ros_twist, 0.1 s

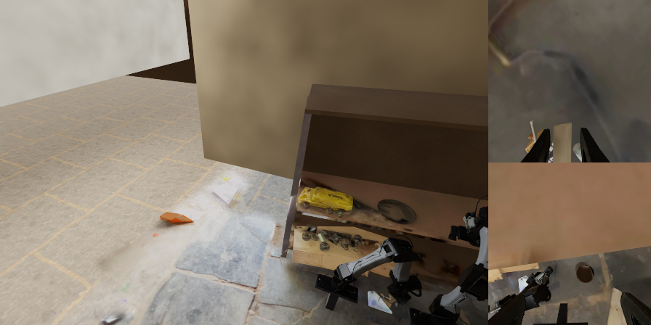R 274 -268 490, 48 -1 -88, -2 -100 0, 92. L 190 -128 28, 30 -27 -91, -67 -74 0, 31. Camera -866 368 1417, 78 35 -53, 41 -91 0

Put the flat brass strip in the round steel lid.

right_twist: {linear: {x: 0.000, y: 0.000, z: 0.000}, angular: {x: 0.00, y: 0.00, z: 0.00}}
right_gripper: {position: 0.092}
left_twist: {linear: {x: 0.000, y: 0.000, z: 0.000}, angular: {x: 0.00, y: 0.00, z: 0.00}}
left_gripper: {position: 0.029}
